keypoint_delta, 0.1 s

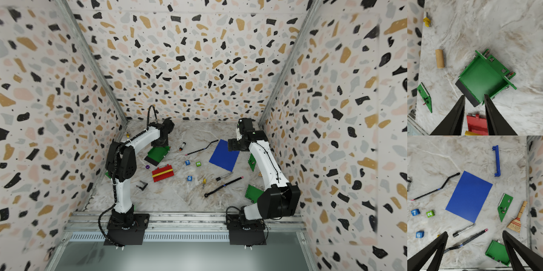R 219 657 470, 0 90 44, 100 -1 1, 93. L -273 769 556, -37 88 28, 92 31 26, 33. Camera 872, 3 76 64, 100 -4 0

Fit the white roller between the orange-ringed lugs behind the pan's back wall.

R500500500500500500500500500 L527503502462484518468479486
